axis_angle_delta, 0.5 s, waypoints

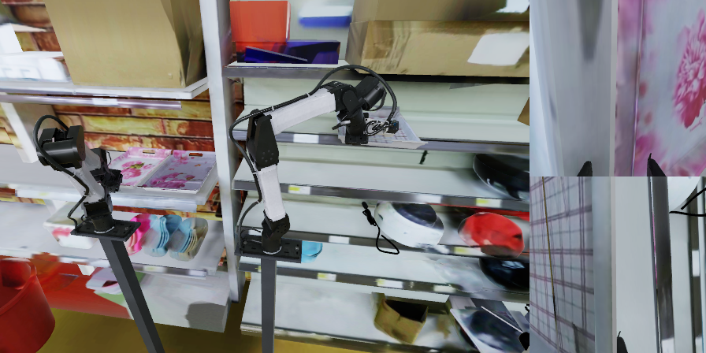R 216 -582 527, 60 -38 -70, -74 5 -67, 3. L 248 427 226, 65 22 -73, 75 2 67, 33. Camera -628 -389 855, 85 14 -50, 16 -99 0

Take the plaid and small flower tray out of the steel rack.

right position: -1.8 0.3 5.2; rotation: -0.74 -0.65 0.14 4.8; gripper: 0.0
left position: -1.0 0.1 3.2; rotation: 0.96 -0.19 -0.19 2.9; gripper: 4.3
